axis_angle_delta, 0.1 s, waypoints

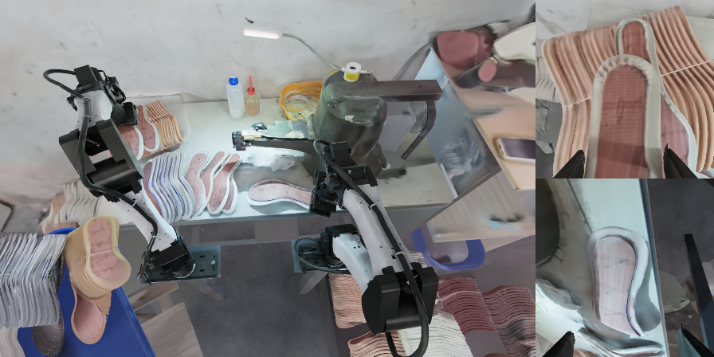R 156 -178 100, 29 20 -94, -94 25 -23, 75. L 447 407 152, 49 12 -87, 16 -99 -4, 56. Camera -187 -16 838, 49 -3 -87, -7 -100 0

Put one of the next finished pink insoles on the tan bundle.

right position: 0.0 0.0 0.0; rotation: -0.51 0.56 0.66 0.4; gripper: 7.6
left position: 1.1 4.4 -2.0; rotation: 0.13 0.75 0.65 3.1; gripper: 4.0
